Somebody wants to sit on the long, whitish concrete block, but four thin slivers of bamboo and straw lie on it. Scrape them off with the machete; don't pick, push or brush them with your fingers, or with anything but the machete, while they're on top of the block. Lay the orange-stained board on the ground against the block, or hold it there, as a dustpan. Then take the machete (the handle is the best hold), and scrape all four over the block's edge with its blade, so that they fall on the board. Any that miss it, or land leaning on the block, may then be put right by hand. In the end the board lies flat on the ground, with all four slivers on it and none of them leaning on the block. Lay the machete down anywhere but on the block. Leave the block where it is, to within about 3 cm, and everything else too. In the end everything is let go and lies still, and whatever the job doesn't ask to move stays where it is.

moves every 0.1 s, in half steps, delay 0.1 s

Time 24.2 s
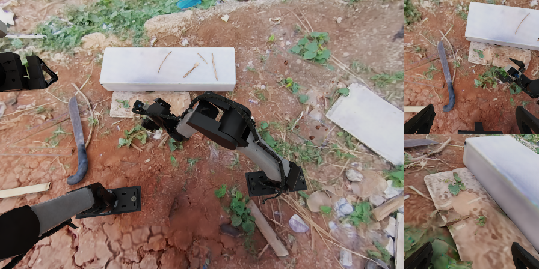C572 R447680337436550559553474580093 L406591314495588547599499513093

R502508498
R502508498
R524490502496504497500 L489528494496498499500
R548472504492510499500 L480556489490494498500
R564454504490514498500 L470578485486492498500
R546436513495512505500 L473558490492494499500
R543422523497514508500 L471552491496494501492
R551430520495516505500 L469554491495494503492
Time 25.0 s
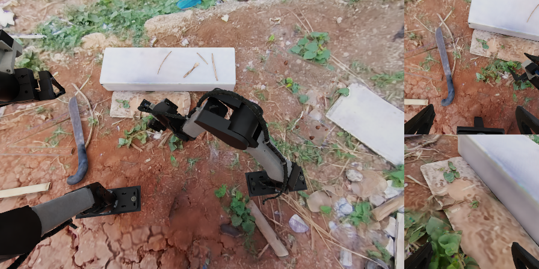C572 R456677336440555559556476579093 L403604311496592538598497518092

R567438513492516501500 L468568487493494503495
R553450510494514501500 L471554489493496503500
R555448513494514501500 L469554491493494503495
R559450511492516501500 L467556491493494503495
R571448509490516498500 L462574486489492502500
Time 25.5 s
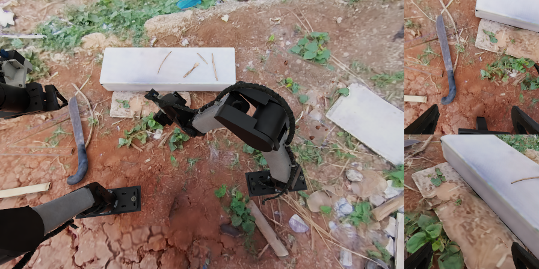C572 R466667338445557561563480575093 L398616308495595532597498522083

R557452511492514501500 L469562489491494503500
R557450509492514501500 L467564491489494502500
R562456504490514498500 L465570492489494502500
R575456502488516498500 L460584486486492500500
R560460503492514499500 L468570487488494500500
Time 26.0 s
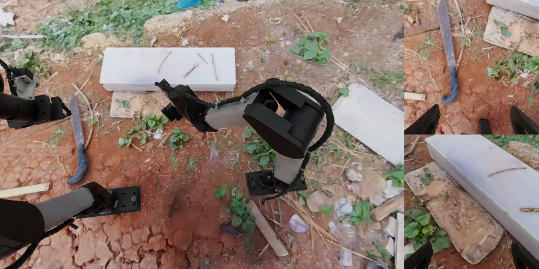C572 R478658339451560563570484570093 L393630305494597525596498527081

R562460504492514499500 L467566489488496502491
R567464498488514498500 L467568489488496502491
R579462498486516496500 L462584484486494502495
R563464500490514498500 L470572483486494500500
R561464496488514498500 L470570483488494500500
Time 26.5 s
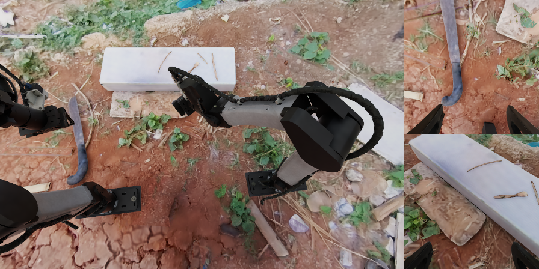C572 R490648340458563565577487563093 L387644303495599516595500532073

R566472490486514496500 L466570486488494502500
R580470490485516496500 L463582480484492499500
R566474492488512498500 L471570481486494500500
R567474488486512498500 L473570481486494500492
R567476484484512498500 L471572481486494502491
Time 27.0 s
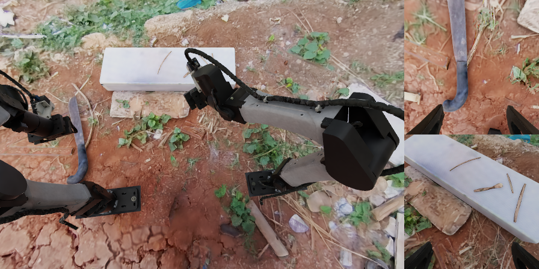C572 R502640341464566566583490555093 L382658300496600508593501536071

R578472482483514495500 L467586477484492499495
R563474486486512498500 L475572476484494499500
R561472485486512498500 L481572479488494500500
R565470486486512500500 L482574485492496501500
R575458488486514500500 L485590481490496498500
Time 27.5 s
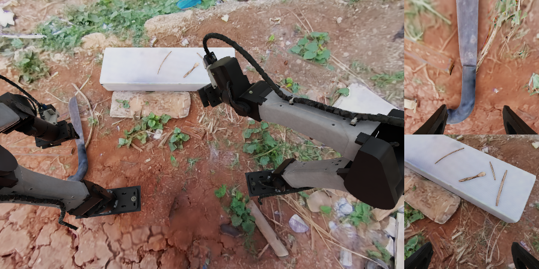C572 R517636339473573563588492546093 L376673299495600502592504540064

R554456492489510502500 L489574482492498499500
R552452492489510502500 L494544485494498501500
R556454491488512502500 L497516491
R573450489488516500500 L497506491
R553456488492510501500 L504506486
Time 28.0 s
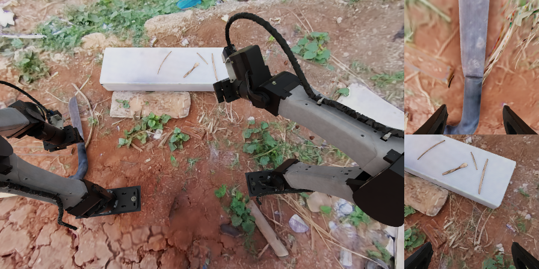C572 R529629338480577561592494538093 L375681298495600501591504541064

R553454486489510502500 L506506485494500497500
R557456485488510502500 L507508483492500497500
R573450487486514502500 L506506485494500497500
R551456488492508501500 L506506485494500497500
R549456483490506500500 L508506487494500497500
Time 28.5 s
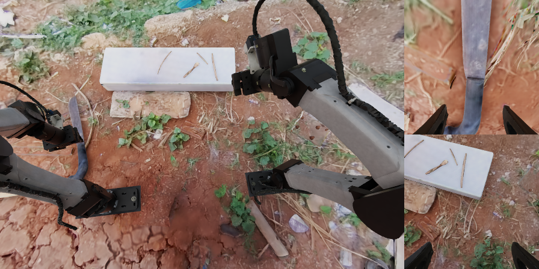C572 R542622338487580559597497526093 L374681298494600500591505541064

R555458482488506500500 L506504491
R567452484488510500500 L505504495
R553458486492506499500 L502502498
R539464482492502499500
R533470483492500499500
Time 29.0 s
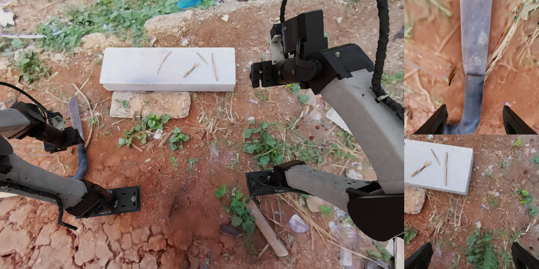C572 R554615337494583555599497516093 L375682297495600498591505541064

R534468487494500501500
R528470490494500501500
R522474489
R513478492496496501500
R513484494
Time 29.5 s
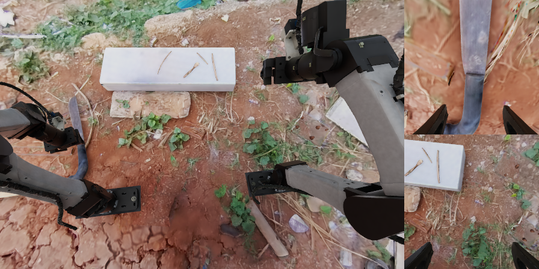C572 R561611335496585552599498511093 L375682296496600498591505541064

R511484496496496501500
R511482496496498499500
R511480498
R506484499
R504490499
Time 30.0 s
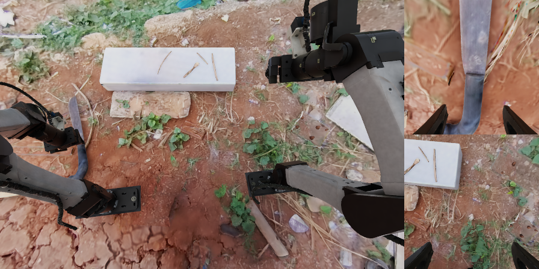C572 R564609334497586551600498509093 L375682296496600498591505541064

R500492500
R498490502
R498490502
R498490502
R498492502
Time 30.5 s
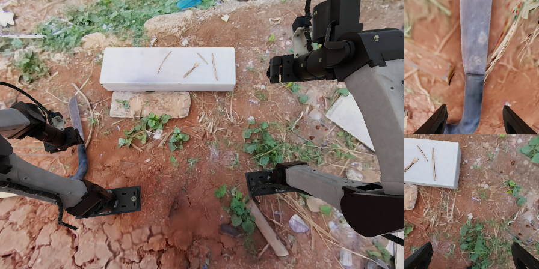C572 R565609334497586550599497510093 L375682297495600498591505541064

R498496500
hold
hold
hold
hold
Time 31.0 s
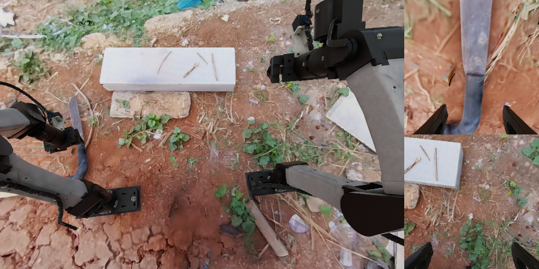C572 R564608334496586550599498512093 L375682297495600498591505541064

L503522496498500498500
L503546494494500497500
L505560495494500497500
L503562496496500499500
L496548501
L493538503
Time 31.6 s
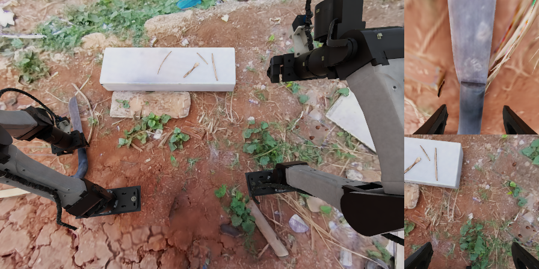C572 R564608334496586550599498512093 L376691295499600493591504541064

L496524501
L500512500
L502506498
L505506495
L505506493498500500460
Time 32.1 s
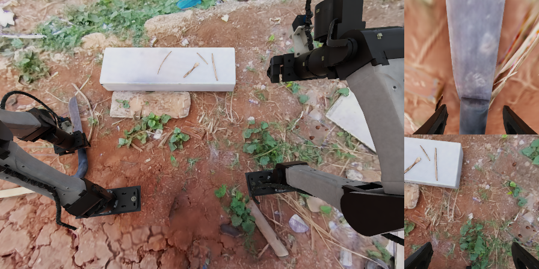C572 R564608334496586550599498512093 L375694296497600495591505541064

L505506493498500500460
L505504493498500500460
L507504493498498498470
L507504493498498498470
L507504493498498498470
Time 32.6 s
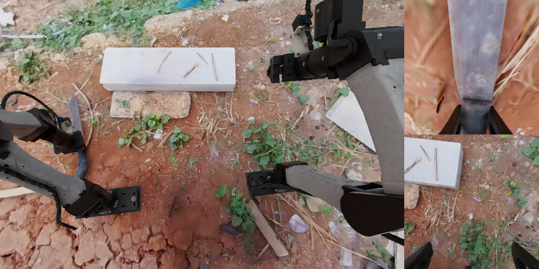C572 R564608334496586550599498512093 L375694296497600495591505541031

L507476493
L507446493
L507402493
L505358497
L495378507
L485414518507500505490
L487452516507500505490
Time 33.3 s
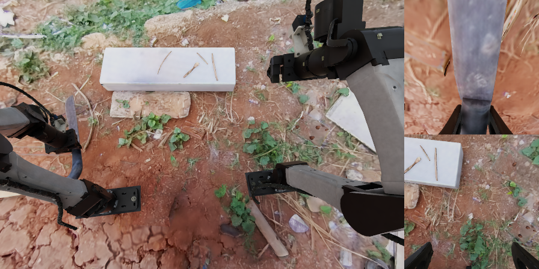C572 R564608334496586550599498512093 L377681294500600491591504541031

L492468511506498503490
L490470513505500505490
L485470518507500507490
L483470520509498507490
L482474522509498507490
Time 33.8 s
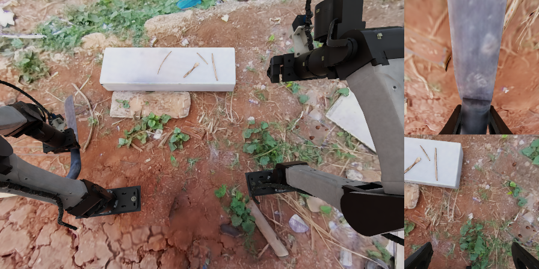C572 R564608334496586550599498512093 L378679293500600491591504541031

L485482518507500505490
L493494509
hold
hold
hold
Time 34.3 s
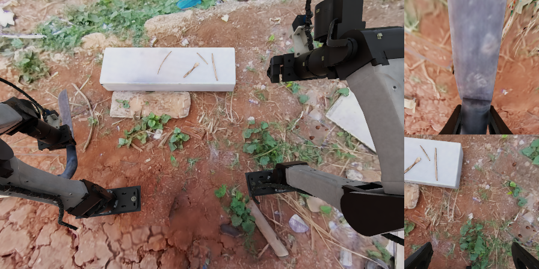C572 R564608334496586550599498512093 L375676295497600494591505541031

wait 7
L539480510503502494490
L575456522504506488490
L609434529506508485490
L629422532507506479490
L632424525506502475490
L631428519502500472490
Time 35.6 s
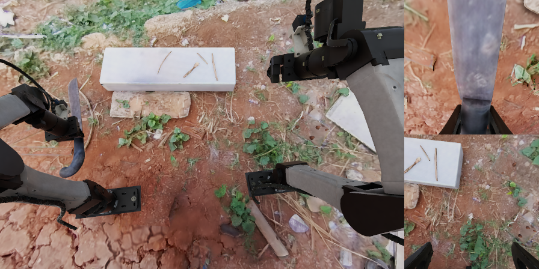C572 R564608334496586550599498512093 L390666302501600498594500533031

L615436516500498474490
L600438520501498478490
L590440522505498481490
L561456514502496484490
L564464516505496483490
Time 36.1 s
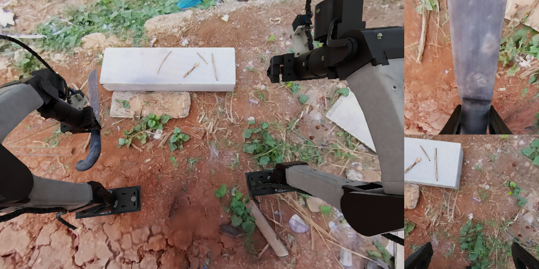C572 R564608334496586550599498512093 L410656306512599499595489529031

L574470520503498482490
L587468526505500481490
L571470523507502483490
L571474527509500481490
L575480528509498481490
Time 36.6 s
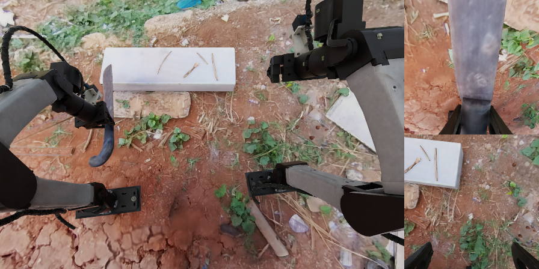C572 R564608334496586550599498512093 L423653309519598499595481526031

L588482532509500481490
L574482532509502481490
L573484536511500481490
L575486540511500480490
L588490544511502480490
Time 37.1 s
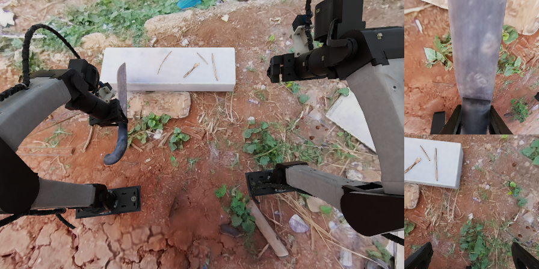C572 R564608334496586550599498512093 L435652311526597500594475524031

L575490538509502479490
L577492540509502479490
L581496541507502479490
L592496547508502477490
L579494541507504479490
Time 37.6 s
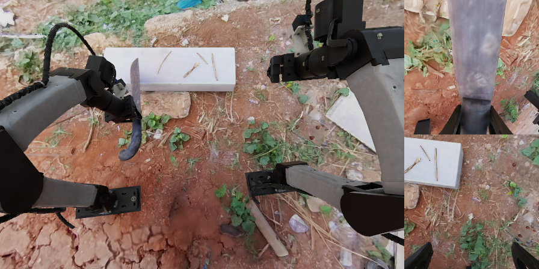C572 R564608334496586550599498512093 L450652315533594502592468520031

L581492541510502477490
L584490544510502477490
L598492548510504475490
L582490543510506477490
L584490544512506476490
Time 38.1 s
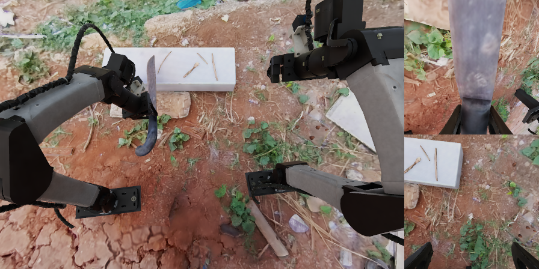C572 R564608334496586550599498512093 L462652319539592502591461517031

L588488544512504476490
L601488550512506474490
L586488544512506476490
L590484545512506474490
L592484547512506474490
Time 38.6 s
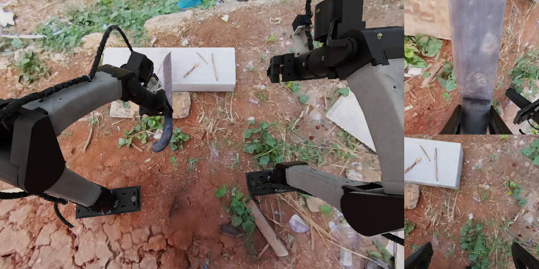C572 R564608334496586550599498512093 L475653322546589503588454512031

L605484553513506472490
L588484546512508476490
L590480543512508474490
L594480545513508472490
L610480550515508470490
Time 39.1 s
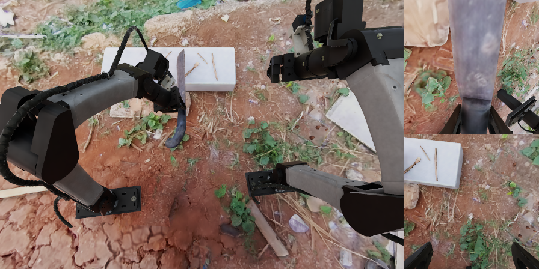C572 R564608334496586550599498512093 L488654326552585503585448510031

L590482543514508474490
L597478542515510472490
L600474544515510470490
L613476552515510468490
L592476545517510470490
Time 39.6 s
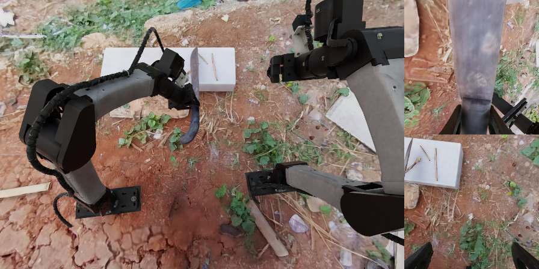C572 R564608334496586550599498512093 L501655331558582504581442507031

L597474540515512470490
L601472542515512470490
L616472551517512468490
L595470541517510470490
L596480535517510470490
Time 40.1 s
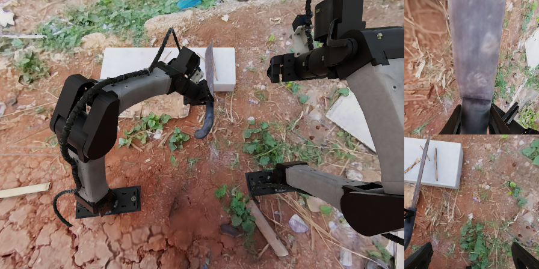C572 R564608334496586550599498512093 L515656336564577504577436502031

L597488538515510472490
L604496545515510472490
L591492539517510472490
L576490530516510476490
L567488527514508476490
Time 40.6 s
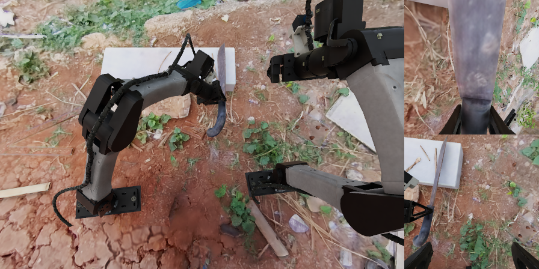C572 R564608334496586550599498512093 L527662339567574503574433500031

L566488533516506478490
L562490532516506478490
L556490527515506480490
L551492524513506482490
L547492524513506482490
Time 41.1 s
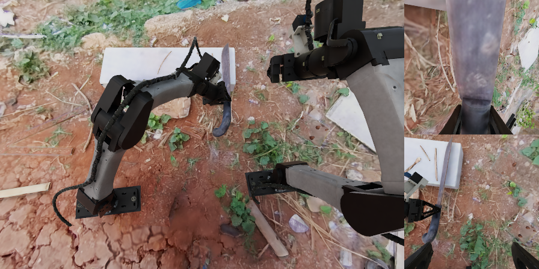C572 R564608334496586550599498512093 L532664341569572504572431499031

L547494524513506482490
L545496521513506484490
L545498521511506483490
L539494520511506483490
L536490518511506483490
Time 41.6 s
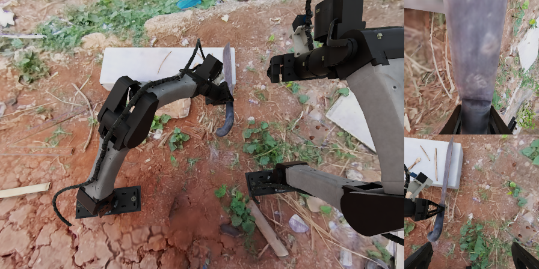C572 R564608334496586550599498512093 L535667342570572504572430498031

L530488517510506485490
L530486517510506485490
L530486517510506485490
L526486514510506485490
L523482510508504487490
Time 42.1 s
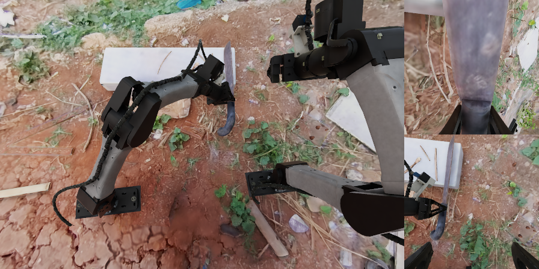C572 R564608334496586550599498512093 L537668343571570504571429497031

L519480507508504489490
L513480506507502491490
L511482506507502493490
L505486505
L502492502
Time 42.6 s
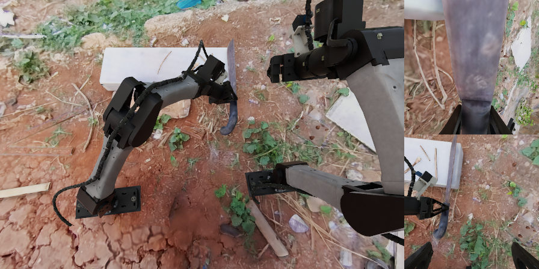C572 R564608334496586550599498512093 L539666344575566505567426494031

L498494502
L498496502
L498496500
L498496500
L498496502
L498496500
L498496500
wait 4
L483516505494502497490
L468534509489504492490
L458550508489506492490
L446568510489504494490
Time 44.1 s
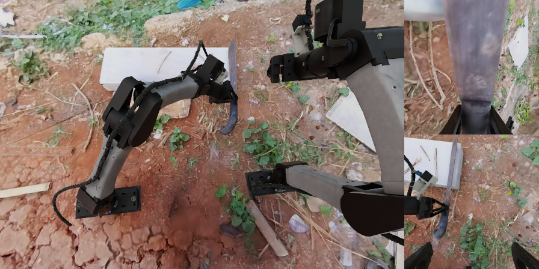C572 R564608334496586550599498512093 L539666344576565503565424493031

L440582507490502496490
L443590501490504498490
L440584493488510502490
L429580491482514509490
L412576490480514513490
